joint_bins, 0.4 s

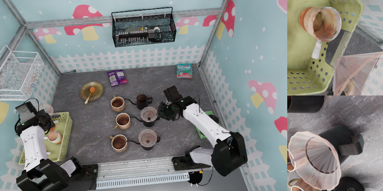R joints 22 71 54 -49 -17 49, 241 -156 145, 24 41 -88, -34 -81 -47, 23. L joints 32 63 50 -39 1 -89, 258 461 173, 53 30 -79, 69 40 61, 6. Camera -137 -48 933, 55 -3 -84, -8 -100 -2

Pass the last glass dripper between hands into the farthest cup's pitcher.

128 128 128 128 128 128 65 97 128 130 123 131 136 0
